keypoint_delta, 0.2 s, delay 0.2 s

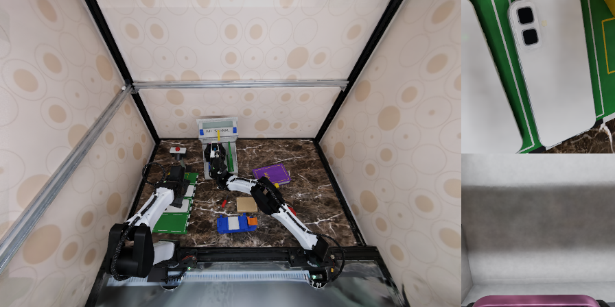R -90 709 657, -10 -15 98, 99 4 11, 71. L -252 797 406, -13 91 39, 26 -34 90, 90. Camera 887, 0 76 64, 100 0 0

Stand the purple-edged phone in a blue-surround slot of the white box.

R499537501505510501496505500 L506500501439536440479479428
